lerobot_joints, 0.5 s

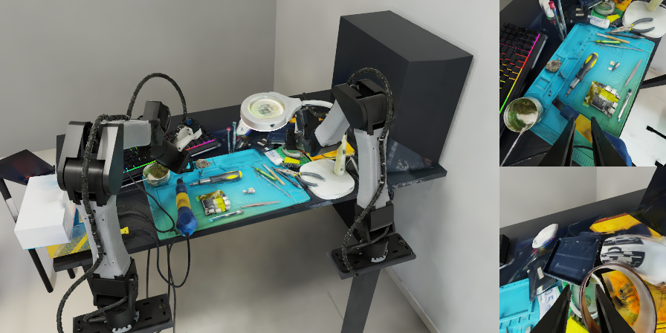R joints 6 108 45 33 11 16, 476 -292 72, 87 -10 -48, -19 -97 -14, 35. L joints -25 94 66 -28 20 27, 351 85 134, 33 -53 -78, -85 -53 0, 23. Camera -601 208 854, 76 -24 -61, -31 -95 0
{"right_j1.pos": 5.8, "right_j2.pos": 107.8, "right_j3.pos": 45.1, "right_j4.pos": 33.3, "right_j5.pos": 10.8, "right_j6.pos": 15.5, "right_grip.pos": 38, "left_j1.pos": -24.8, "left_j2.pos": 94.3, "left_j3.pos": 65.7, "left_j4.pos": -27.6, "left_j5.pos": 19.8, "left_j6.pos": 27.5, "left_grip.pos": 25}

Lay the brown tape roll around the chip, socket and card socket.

{"right_j1.pos": 5.8, "right_j2.pos": 107.8, "right_j3.pos": 45.4, "right_j4.pos": 33.4, "right_j5.pos": 10.8, "right_j6.pos": 15.4, "right_grip.pos": 0, "left_j1.pos": -24.8, "left_j2.pos": 94.3, "left_j3.pos": 65.7, "left_j4.pos": -27.6, "left_j5.pos": 19.8, "left_j6.pos": 27.5, "left_grip.pos": 25}
